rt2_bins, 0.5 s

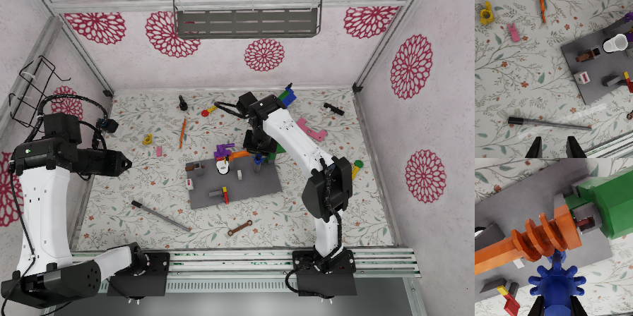R 335 -101 161, 0 0 -100, -23 -97 0, 17. L 255 297 267, 35 -30 -89, -23 -95 22, 21. Camera -42 -35 905, 44 1 -90, -1 -100 -2

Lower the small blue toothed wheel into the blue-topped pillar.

0 129 130 119 129 123 123 255 128 128 128 128 128 128 196
